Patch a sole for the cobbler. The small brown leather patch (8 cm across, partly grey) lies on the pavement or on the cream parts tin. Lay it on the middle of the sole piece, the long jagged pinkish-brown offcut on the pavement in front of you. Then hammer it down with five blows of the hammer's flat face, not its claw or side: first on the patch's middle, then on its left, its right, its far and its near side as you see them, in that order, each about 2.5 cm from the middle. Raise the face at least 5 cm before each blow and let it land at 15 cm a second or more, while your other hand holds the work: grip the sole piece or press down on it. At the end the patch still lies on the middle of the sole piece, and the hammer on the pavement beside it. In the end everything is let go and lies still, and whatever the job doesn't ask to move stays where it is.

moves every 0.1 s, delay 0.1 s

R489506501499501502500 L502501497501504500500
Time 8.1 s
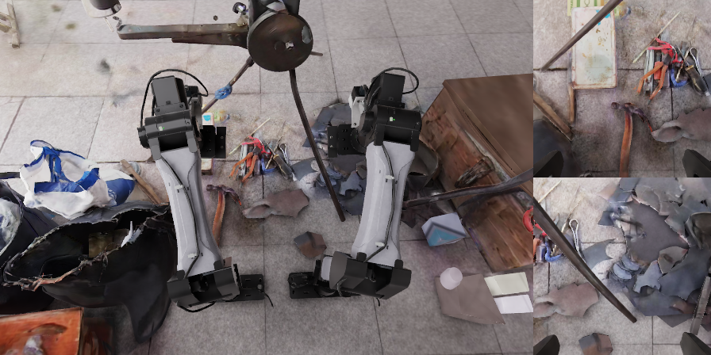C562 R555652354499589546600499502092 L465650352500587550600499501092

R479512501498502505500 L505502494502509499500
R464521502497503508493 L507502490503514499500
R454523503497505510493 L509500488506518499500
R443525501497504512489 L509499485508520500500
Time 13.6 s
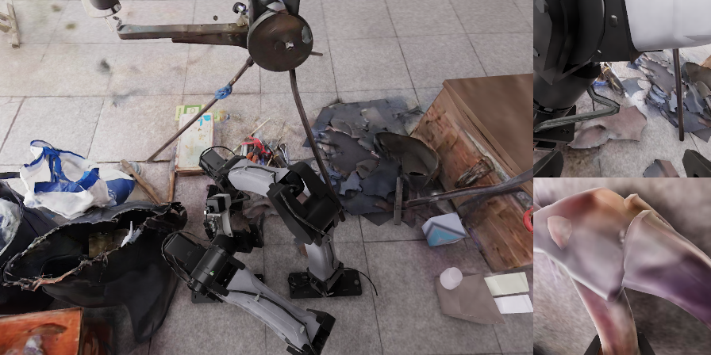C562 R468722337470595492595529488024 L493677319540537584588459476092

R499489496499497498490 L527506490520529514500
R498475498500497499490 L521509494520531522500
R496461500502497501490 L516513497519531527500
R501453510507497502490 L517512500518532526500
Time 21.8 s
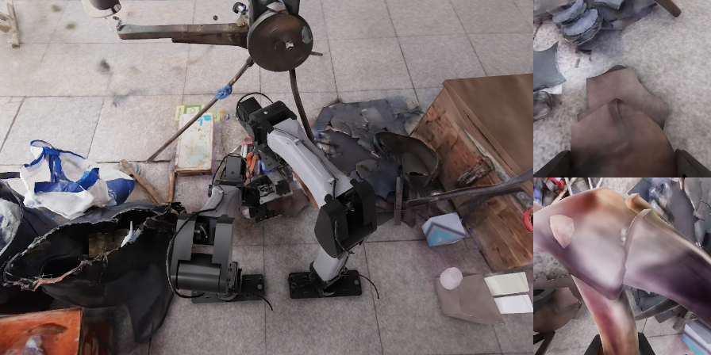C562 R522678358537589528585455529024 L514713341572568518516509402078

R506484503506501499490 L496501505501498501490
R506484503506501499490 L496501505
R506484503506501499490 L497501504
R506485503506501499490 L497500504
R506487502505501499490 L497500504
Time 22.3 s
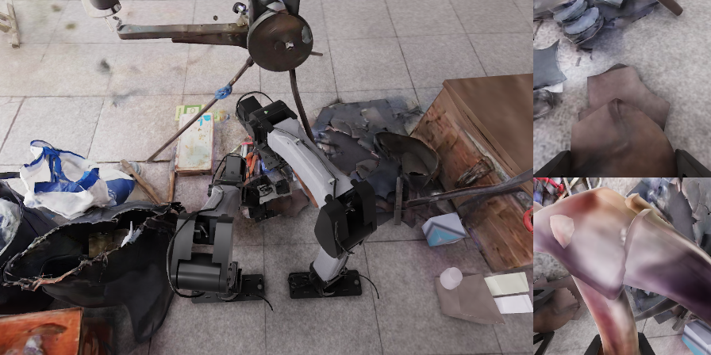C562 R522677359537588529585455528024 L514713342571568518516509402078

R505490500503501500490 L497500504
R504492499 L497500504
R504493499 L497500504
R504494499 L498500503
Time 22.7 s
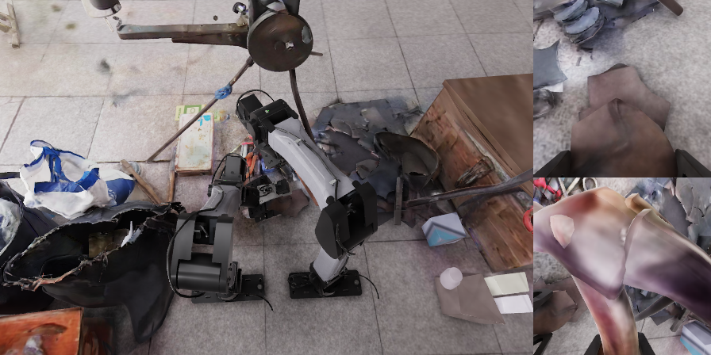C562 R522675360537587531585454527024 L514713342571568518516509402078

R504494499 L499500503
R504494499 L499500503
R504494499 L499500502
R504494499 L499500502
R504495499 L499500502
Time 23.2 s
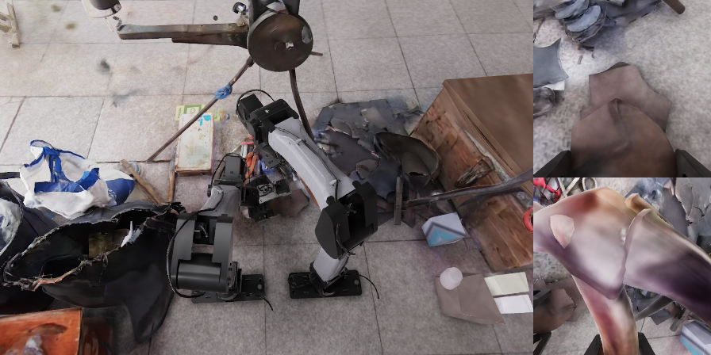C562 R522675359538587531585454527024 L514713342571568518517509402078

R502496499 L499500502
R501498500 L500500502
hold
hold
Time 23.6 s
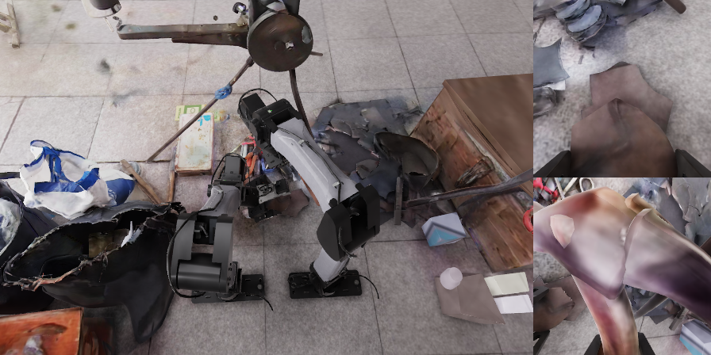C562 R523674359537587531585454526024 L514713342571568519517509402078

hold
hold
hold
hold
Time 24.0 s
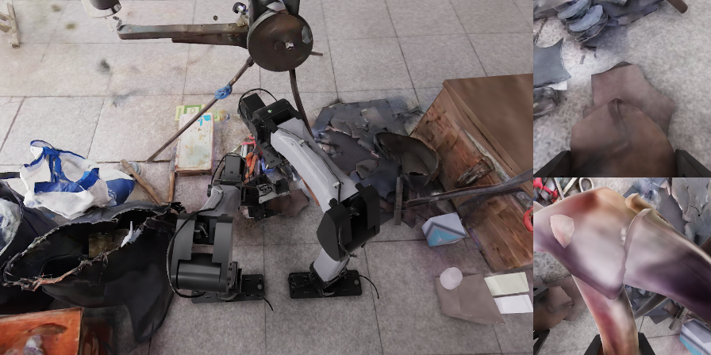C562 R523674359537587531585454526024 L513713342571568519517510402078

hold
hold
hold
R501499501503500499490 L500505498496500498490
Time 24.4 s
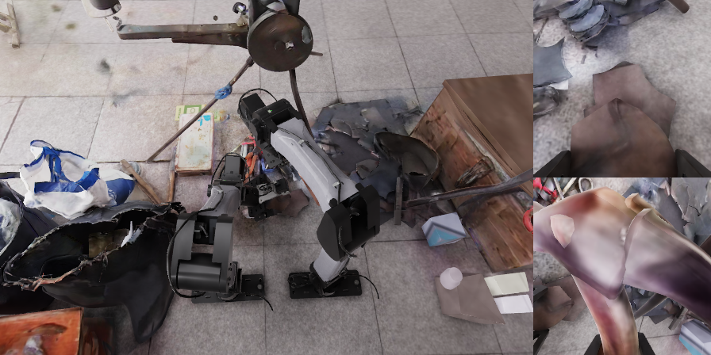C562 R523674359538587531585454526024 L513713343570568520518510402078

R502498502505499499490 L500510497492500497490
R505497501508498498490 L501514497489500495490
R506498501510497497490 L501513499489500494490
R506501499510496497490 L503507500491500494490
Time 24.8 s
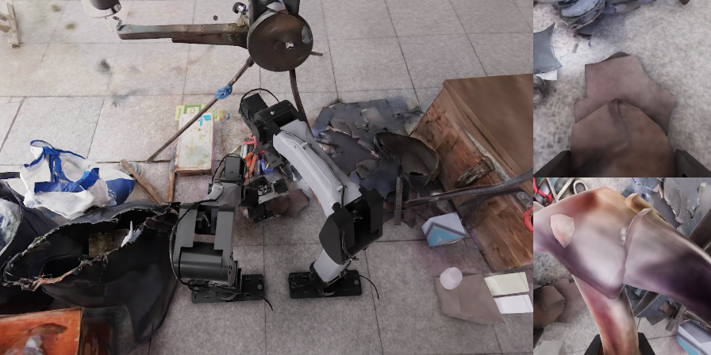C562 R525672359539585535584452524024 L513718342570569515519502402078

R505504500509496498490 L503503501494501494490
R504505500509497499490 L504500499496501495490
R503505500509497499490 L503501498496501495490
R503505500510497499490 L503501496497501496515
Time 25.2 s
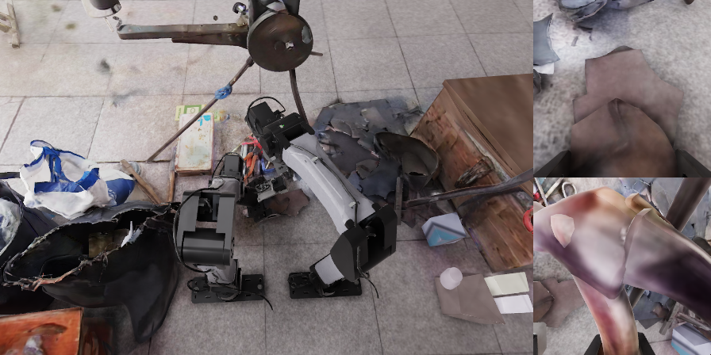C562 R529671356539582542583448523024 L513720343572568512519497402078

R503505500510497499490 L503501496497501497515
R503505500511497499490 L503501496498501497513
R502505501511497499490 L503499496498501497500
R501505502512497498490 L503494495501501497500
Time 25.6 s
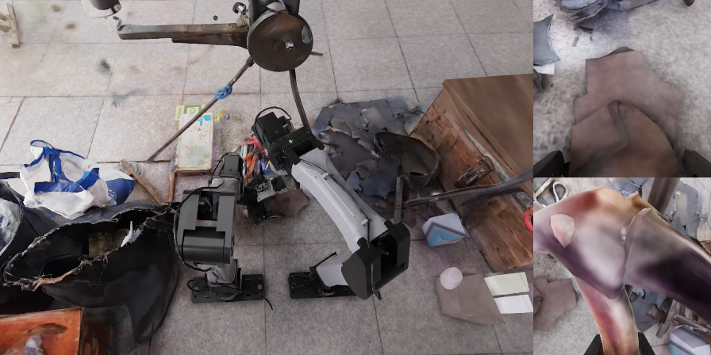C562 R532671353540578549582446520024 L513720343573568512520496402091

R500505503512497498490 L503489495503501497500
R499506504513497497490 L503482490502500496500
R499506504514498496490 L503476484501499495500
R498509505515498493490 L496480475483490492500
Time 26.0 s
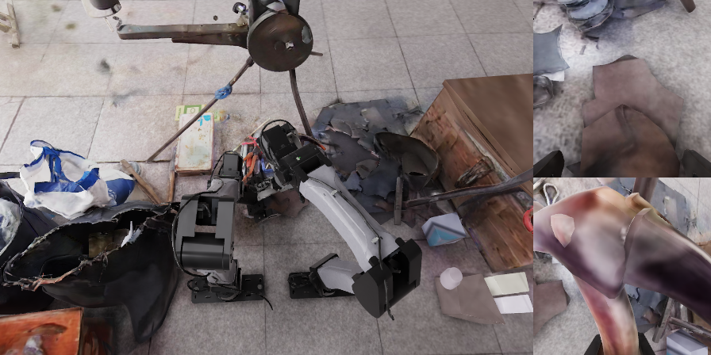C562 R535672351541572556579442517024 L513716345573566516520502402091

R496511506516498491490 L489486468465482488500
R492517507516498488490 L480494468451474489478
R489521508516498487490 L476494472446471490478
R485524507514495483490 L473496478445471497465
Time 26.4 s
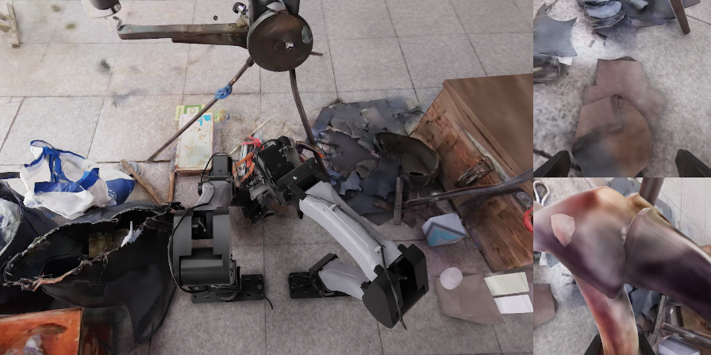C562 R535677349546562564571432515024 L508712341575565516538478410076

R483525506512492479490 L469500478445472503476
R482526504510490477490 L471501477446475505464
R482528502508489476490 L473500476448478506476
R485527499506490478490 L478501479454482504465
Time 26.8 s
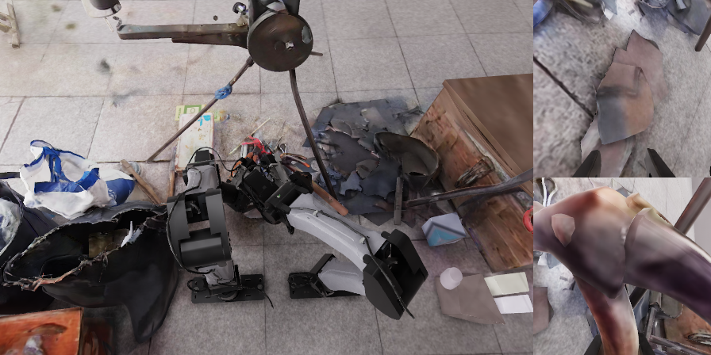C562 R531685348549548573554418517024 L497711341571570507560445442029

R487526497504491479490 L482501482460486503476
R493521496503494484490 L490506481468491500492
R500517494503496489490 L496510480473495498500
R504512495503498492490 L501509479479498497500
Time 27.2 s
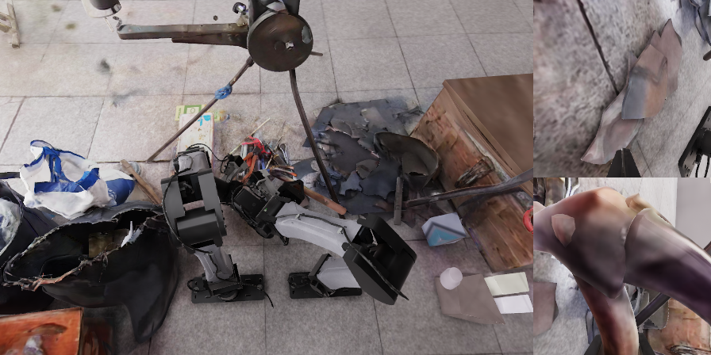C562 R527693346549539578537410522024 L491714341569572496568433470000

R504509496503498494490 L502506482483499498500
R502510496500499497490 L503500490491500497500
R501512495498499500490 L504496495495500495500
R500511495 L504496494496500495500
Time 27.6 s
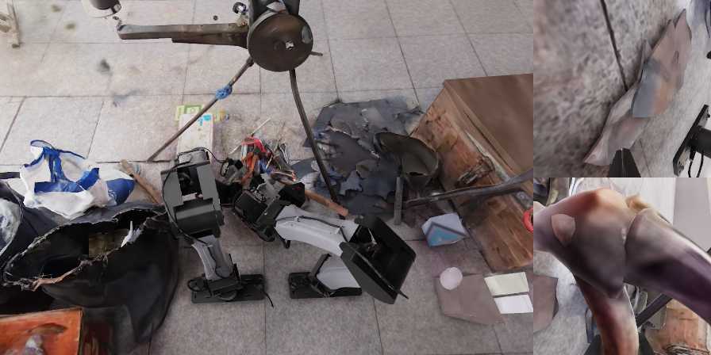C562 R528694345549538578534409523024 L491717340570571491568430477000

R500510495 L504496493495500496500
R501509496 L504496492495500496500
R501509496 L504496492495500495500
R501508496 L504496492495500495500
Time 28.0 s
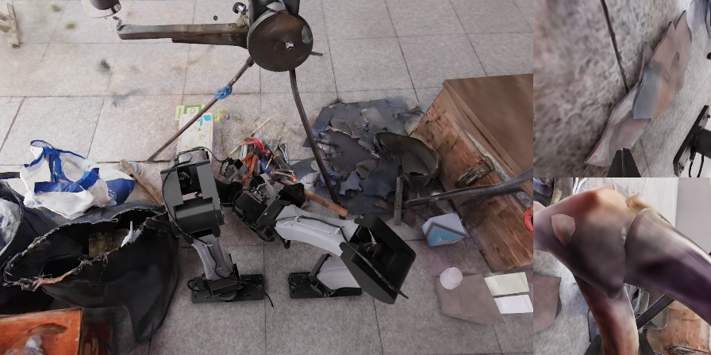C562 R528695345548539578534409524024 L491717340570571491568430477000

R501508496 L504496492495500496500
R501508496 L504495492496500496500
R501508496 L504495492496500496500
R501508496 L504495493496500496500
R502508496 L504495493496500496500
R502507497 L504495493496500496500
R501504499 L504495492496500496500
R500502500 L504495493496500496500
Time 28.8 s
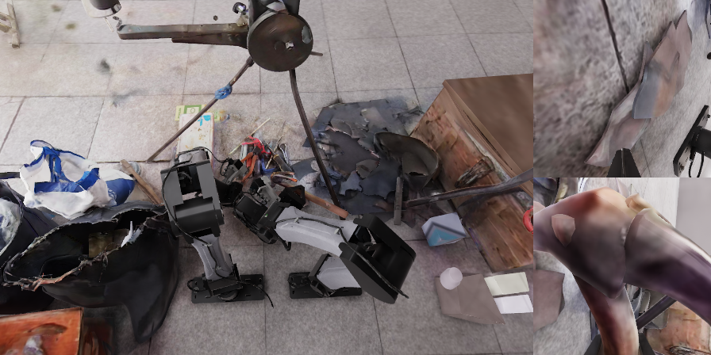C562 R528696344548540578533409525024 L491717340570571491568430477000

R500502500 L504495493496500496500
R500502500 L504495492496500496500
R500502500 L504495493496500496500
R500502500 L504496492496500496500
R500502500 L504496492496500496500
R500502500 L504496492496500496500
L504496492496500496500
L503496492496500496500
L503496492496501497500
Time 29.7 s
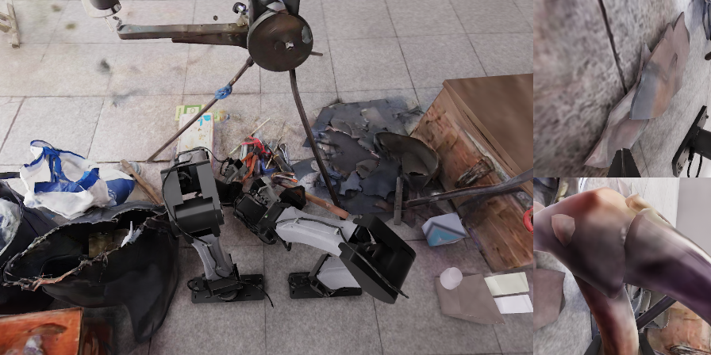C562 R529697344549540578534409525024 L492716340571570491567429477000

L502497493496501498500
L502498494497501498500
L502498495497501498500
L502499496498500498500
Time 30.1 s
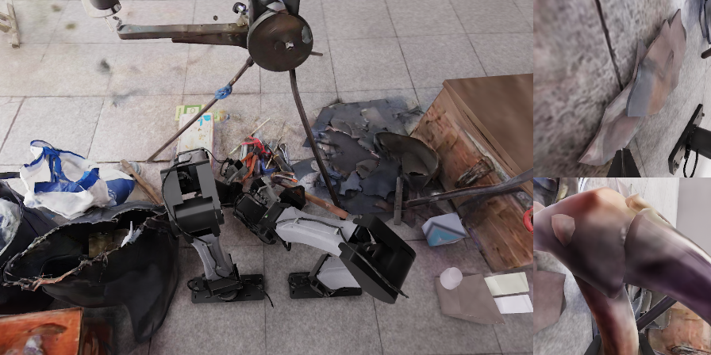C562 R528697344548540578534409525024 L492716339572569490566428478000

L501498496
L501498496
L501499496
L501499496
L501499496
L501499496
L501499496
L501499496
L501499496
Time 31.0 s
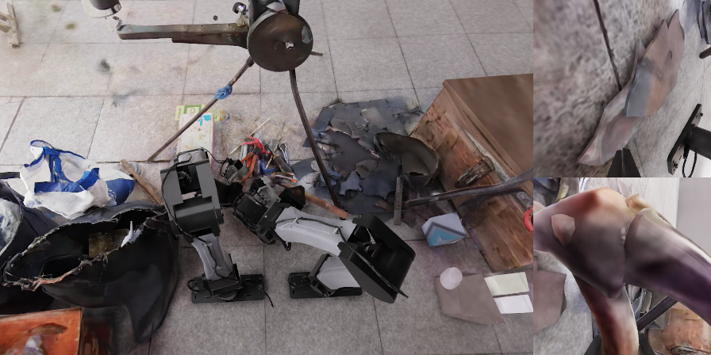C562 R528697344548540578534409525024 L492716339573568490565427479000

L501500497
L501500498
hold
hold
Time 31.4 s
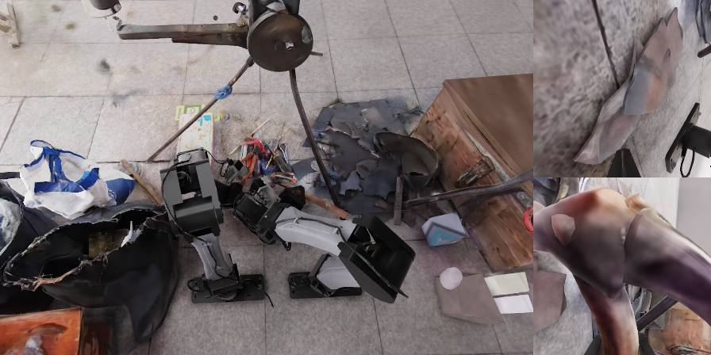C562 R528697344548540578534409525024 L492716339573568489565427479000

hold
R496496503501500501490 L500505498496501500500
R493493506501500502490 L501510497494500499500
R489489509502501503490 L500512498493500499500
R485485512504501505490 L500510500495500499500
R485483513504501506490 L499508502497500500500
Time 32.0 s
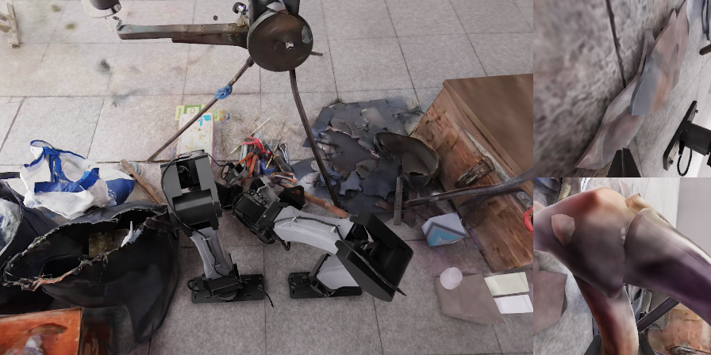C562 R527697345549540578534409525024 L493719337574565485563424484000

R487484511504500505490 L499507503497500500500
R491487508503500504490 L499507504498500500500
R493489506502500503490 L499508504497500500500
R501508493497497496490 L499509503497500500500
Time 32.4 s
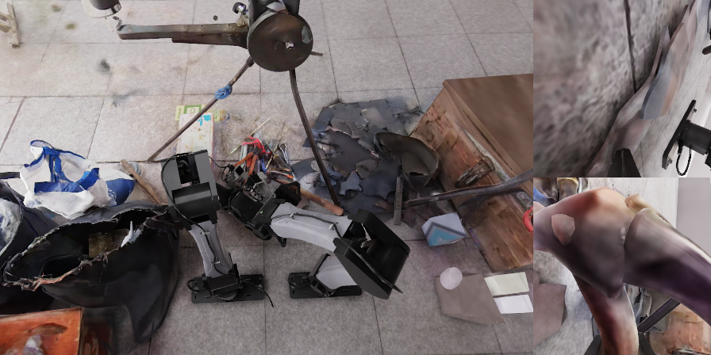C562 R525695346548540578536410524024 L493721337575563482562423488000

R509526480492494489490 L499509504497500500500
R516544468486489479490 L499511503497501500500
R521554463481487471490 L499514503498501501500
R513531478488492482490 L499515503499502501500
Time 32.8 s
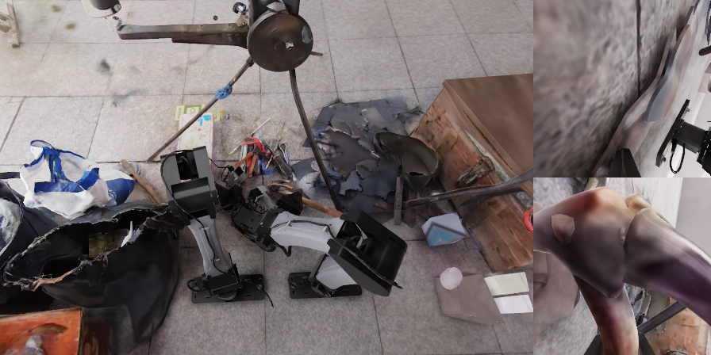C562 R528704340547539579521408533024 L493722337577560479560420494000

R505507494496499495490 L498516503501502503500
R495493507496504508490 L498516503502503503500
R484476519501507517490 L498515503503503504500
R470462529504506522490 L498515503503503504500
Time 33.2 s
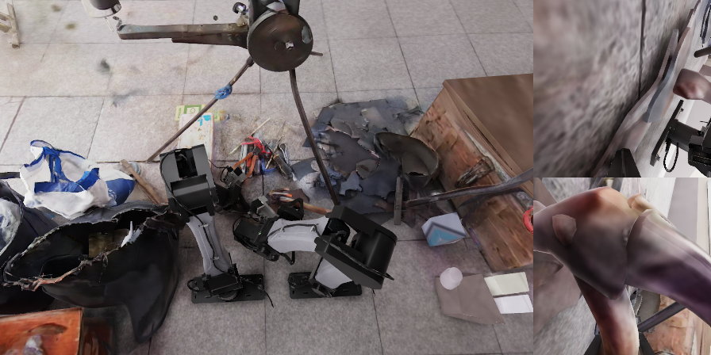C562 R528706339546535581515406532024 L493722337579557478558419497000

R461451536508505522490 L498516503504504504500
R472464525505502514490 L498516503504504504500
R486480513501501507490 L498515503504504504500
R506512492492497493490 L498515503504504504500
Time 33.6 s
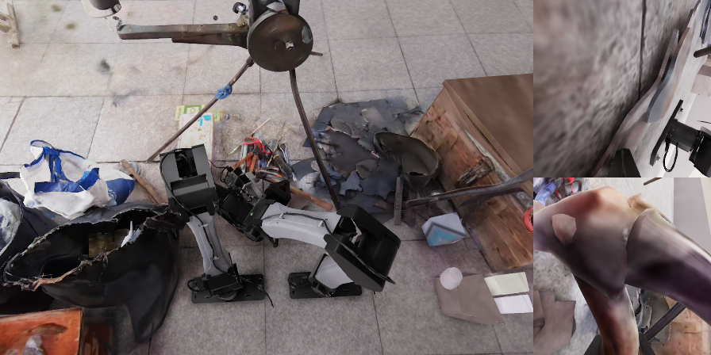C562 R517694348542537583536409522024 L493722337579557478558419498000

R515533477487494485490 L498515503504504504500
R521550465482489475490 L498516503504504504500
R521558460479486468490 L498516503504504504500
R513534476485491480490 L498515503504504504500
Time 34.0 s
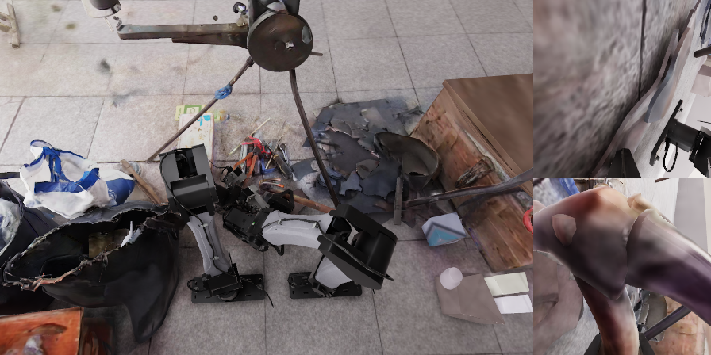C562 R521703341543538582520407532024 L493722337579557478558419498000

R506510493493498494490 L498515503504503504500
R510493505495507508490 L498516503504504504500
R512476515500513517490 L498516503504504504500
R519463521505518522490 L498515503504504504500
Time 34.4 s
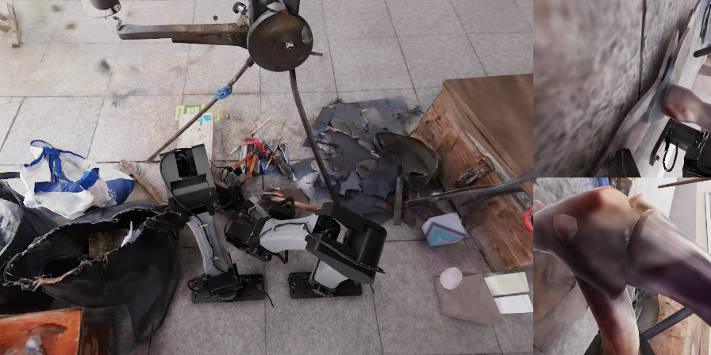C562 R523705340543535583515406532024 L493722337579557478558419498000

R519454525510519522490 L498515503504504504500
R514466517507512515490 L498516503504503504500
R509480508502506508490 L498516503504504504500
R511509489493499496490 L498515503504504504500
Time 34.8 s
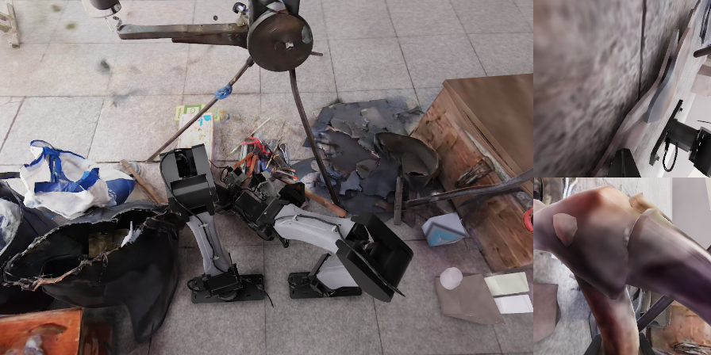C562 R529695346550537578539410518024 L493722337579557478558419498000

R516529476487494488490 L497515503504504504500
R523547464480490479490 L498516503504503504500
R524554460476487472490 L498516503504504504500
R513531477484492483490 L498515503504504504500
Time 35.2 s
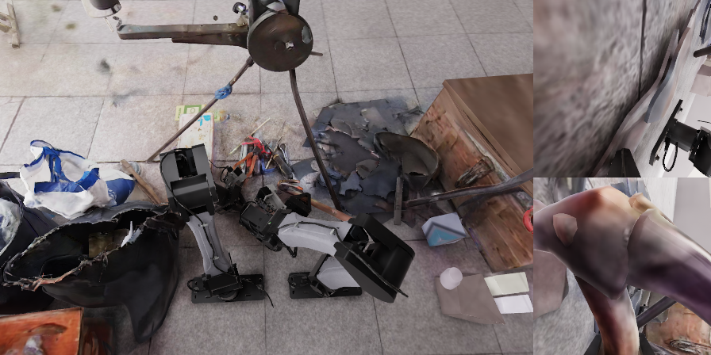C562 R534704339551538577525407529024 L493722337579557478558419498000

R505510492492498494490 L498515503504503504500
R492489511497505508490 L497516503504504505500
R481472527503509516490 L497516503504504505500
R466458544506510519490 L497516503504504505500
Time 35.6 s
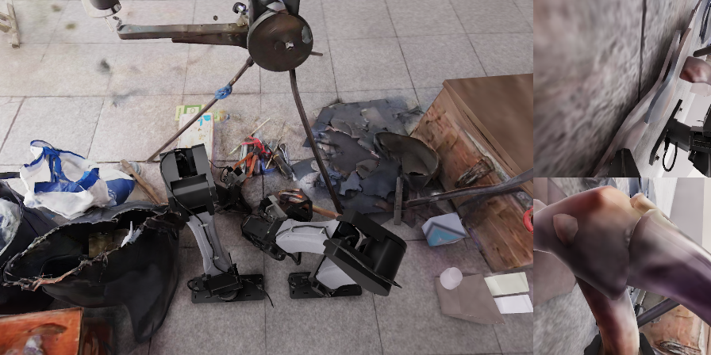C562 R534706338551536578519407531024 L493722337579557478558419498000

R459450553510509518490 L498516503504504505500
R471467537504505510490 L497516503504504504500
R487485520499502503490 L497515503504503504500
R507514492491498493490 L498516503504504505500
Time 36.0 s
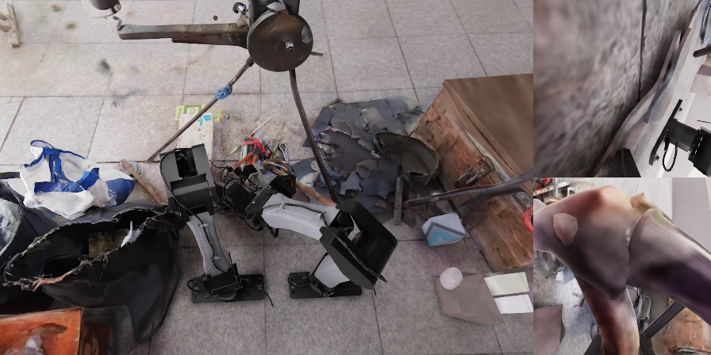C562 R522693352551537578539410518024 L493722337579557478558419498000

R517534476485496485490 L498516503504504505500
R522552464478492477490 L497516503505504505500
R523559459475490471490 L497515503505504505500
R513534475483493482490 L497516503504504505500
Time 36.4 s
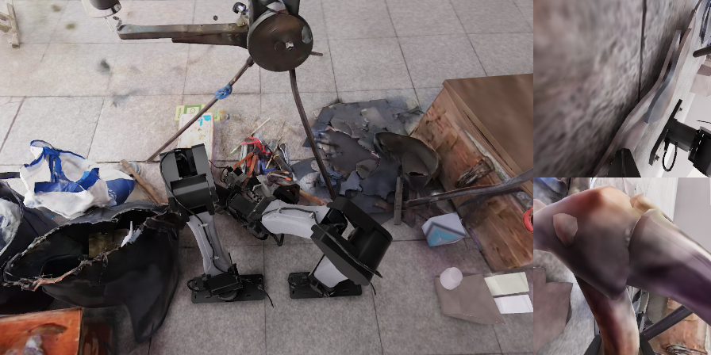C562 R527703346553538576524407529024 L493722337579557478558419498000

R506510491492498494490 L497516503504504505500
R501490499497501508490 L497516503504504505500
R496473504503501516490 L497516503504504505500
R492462501508498522490 L497516503505504505500
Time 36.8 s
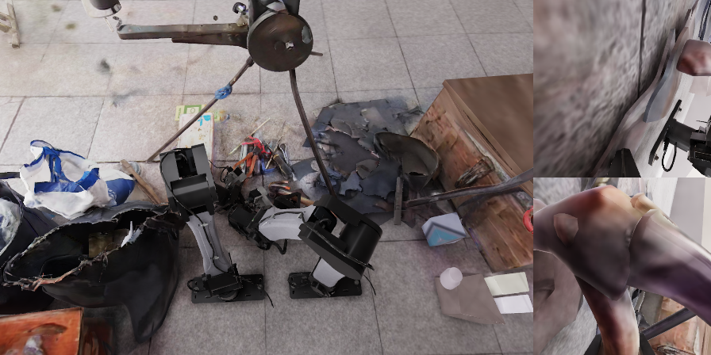C562 R527705343552536577519407531024 L493722337579557478558418498000

R490457498511496523490 L497516503505504505500
R492469497507496515490 L497516503505504505500
R494483497501496508490 L497516503505504505500
R505512486493494495490 L497516503505504505500
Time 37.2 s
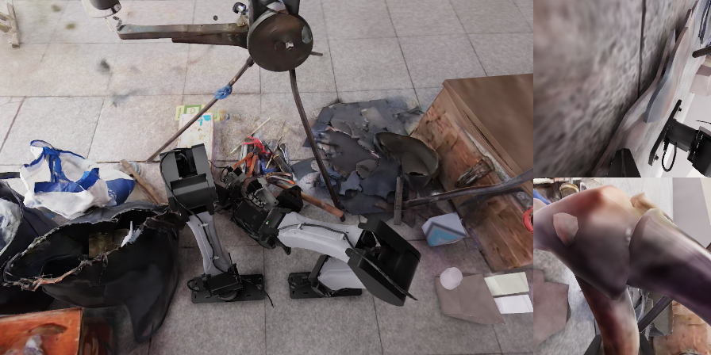C562 R525694343542537583539410520024 L493722337579557478558418498000

R515533474488490487490 L497516503505504505500
R521549464483485476490 L497515503505504505500
R522554462481482469490 L497515503505504505500
R512530479487489481490 L497515503505504505500
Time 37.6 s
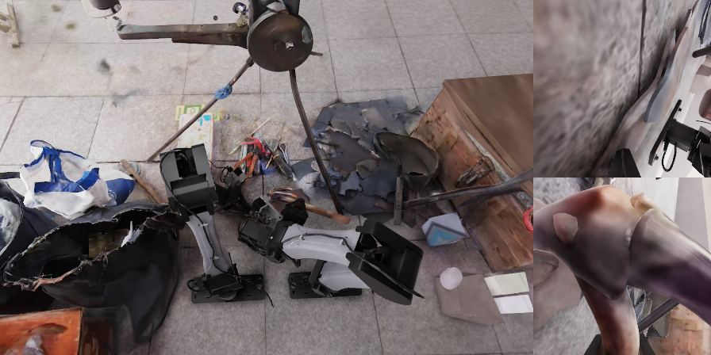C562 R529705335538538584521408531024 L493722337579557478558418498000

R506510493494497494490 L497515503505504505500
R499491507496507509490 L497510504508504506500
R492475518501511518490 L497503504511503507500
R488473516492512521490 L497493504516503508500
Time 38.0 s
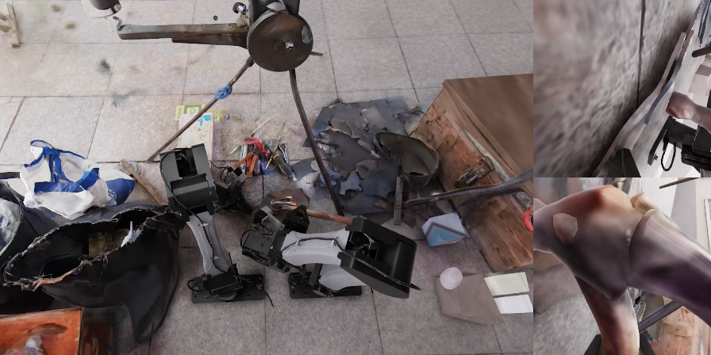C562 R530706334537536586516407532024 L493722337580557478558418498000

R484475509483508520490 L497482504520503509500
R487490493470503514490 L497470504522502509500
R493503480460499509490 L498462504523501508500
R494509474457497506490 L494466504517498505500
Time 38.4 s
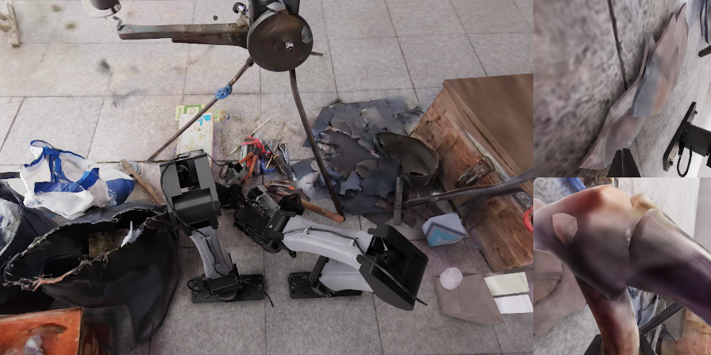C562 R524699338536552577539416539024 L492717338574566488564425482000

R493508472457497504490 L491473505510496503500
R490502481467497504490 L488482504503494501500
R488497490476498503490 L486484505501493500500
R492497493484498503490 L489484505501495500500
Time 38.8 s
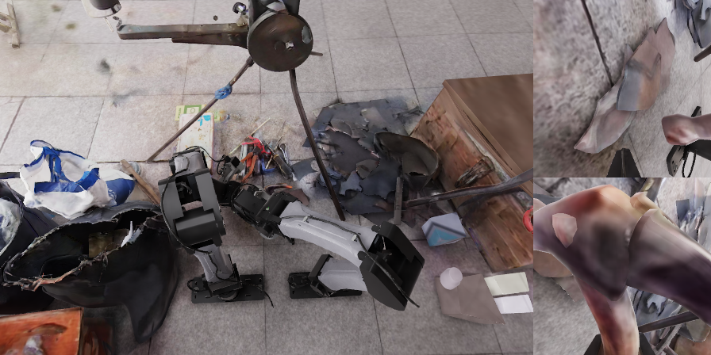C562 R522700334534575557542433562024 L490711340572570497567430476000

R496497493489498502490 L494485504501497500500
R498499492491498502490 L498487501
R499498493492498502490 L498489500
R498498494492498502490 L498489500
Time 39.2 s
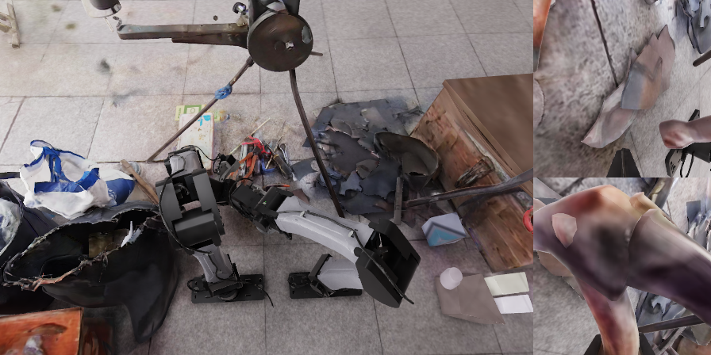C562 R521699334534578553542437565024 L488710341572570499568430477000

R498498494493498502490 L498489501
R498497495493499502490 L498489501
R499497495493499502490 L498489501
R499497495493499502490 L498489501
R498497495493499502490 L498489501
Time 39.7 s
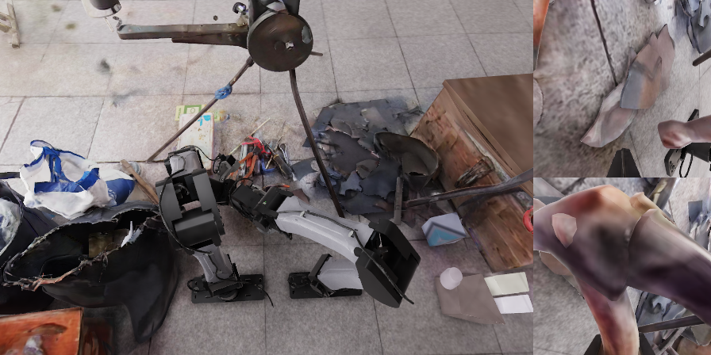C562 R521700334534578553541437566024 L489710340572569499567430478000

R498497495493499502490 L498490501
R498497495493499502490 L499492500
R498497495494499502490 L500495500
R498497495494499502490 L500498500
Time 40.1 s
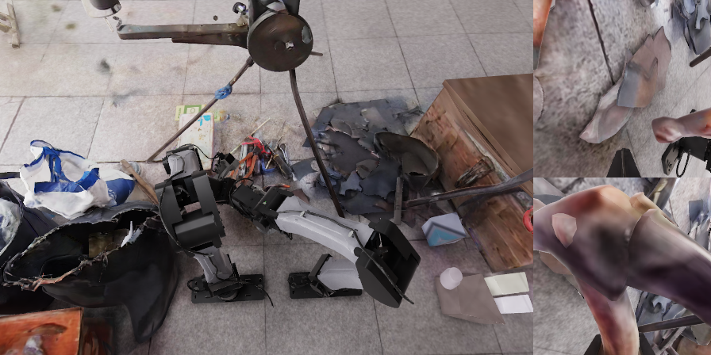C562 R521699334534578552541438566024 L488707340572570500568430478000

R498498496495499502490
R498498496495499502490
R498498496495499502490
R498498497495499502490
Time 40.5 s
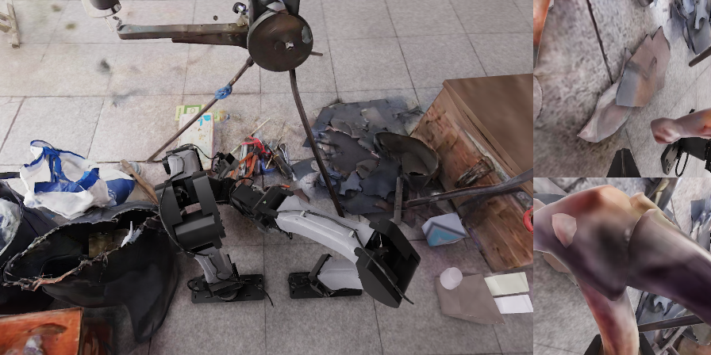C562 R521699333533579552542439567024 L488707340572570500568430478000

R498498497495499502490
R498498497496499502490
R498498497496499502490
R498498497496499502490
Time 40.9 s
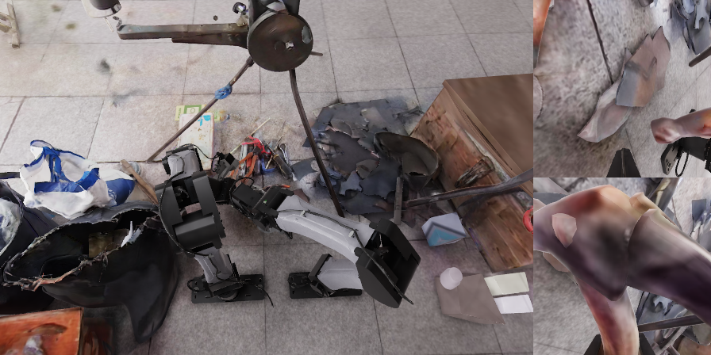C562 R521699333533579551542439567024 L488707340572570500568430478000

R498498497496499502490
R498498497496499502490
R488500494491494503490 L496498501494496500500
R479503490486489505490 L492495502488492499500
R466507487481482507490 L488492504481485497515
R458511483477478508490 L487493503474480494515
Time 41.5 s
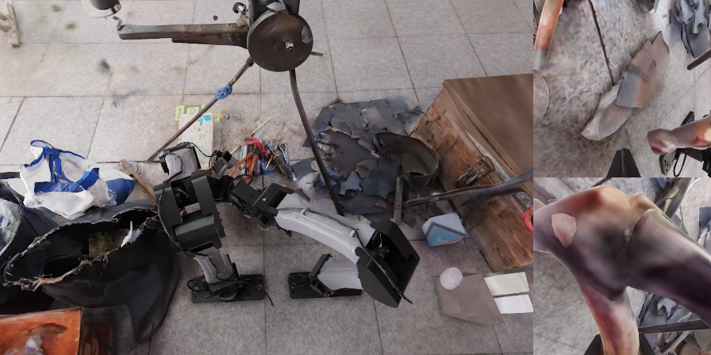C562 R518699333529583547540445573024 L486705342572570502569430481002

R453511482477475509490 L487493505472476490527
R448509482478474511490 L488491509473475488516
R445507483479473512490 L486490513475474487524
R443506484480473513490 L485490515475473487516
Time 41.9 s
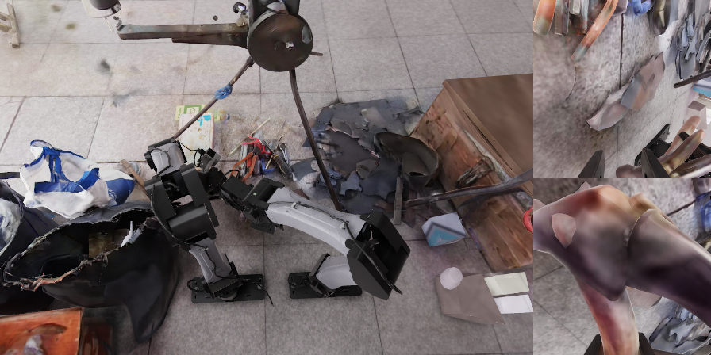C562 R507701329517593534526463589024 L479702345575566505565425509033

R441507484480473514490 L484492514475473486524
R440507483480472515490 L484492514475473485516
R442507483481473515490 L483493515476474484524
R444507482481474515490 L483493516477475484516
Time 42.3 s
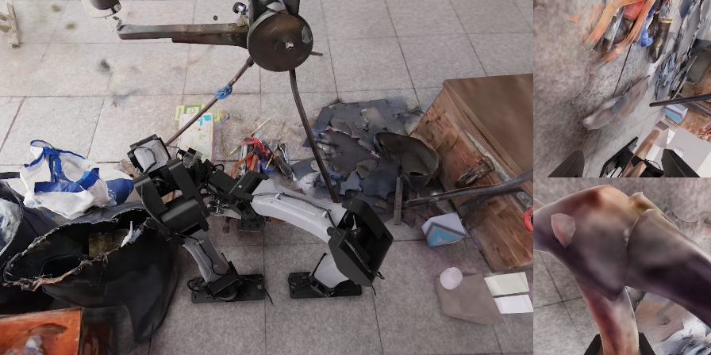C562 R495704326506598519507480598024 L472699351579560515552423537064

R450509483483478513490 L483493516478477484524
R455511483483481510490 L483494515478478484516
R467518484485486506490 L485495514480480485508
R476523484485490502490 L486497513481481486500
